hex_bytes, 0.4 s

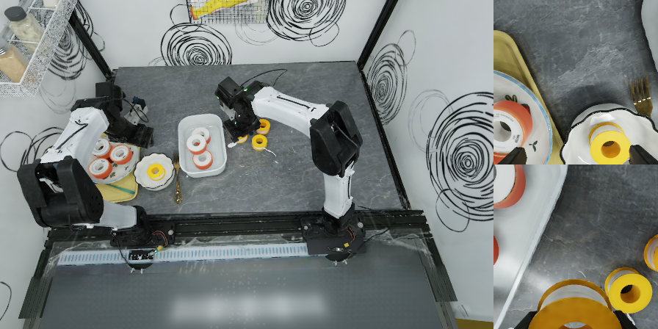R -26 732 499, -15 97 20, 82 1 57, 56. L -354 718 462, 4 96 26, 98 1 -22, 77. Camera 841, 0 89 46, 100 0 0

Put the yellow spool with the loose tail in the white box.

83C32B7C57DC7F481ED387FF7FE7FF7FF8087FD245
